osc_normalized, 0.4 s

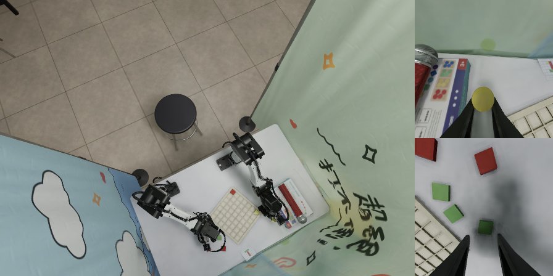R 258 -94 28, 21 -2 -98, -24 -97 -3, 46. L 377 256 60, 75 4 -66, 7 -100 1, 28. Camera 133 -10 1358, -22 11 -97, 46 89 0

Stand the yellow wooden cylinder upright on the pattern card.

[0.000, 0.000, 0.000, 0.000, 0.000, 0.000, 0.01, 0.122, -0.307, 0.036, 0.004, 0.012, -0.187, 0.64]
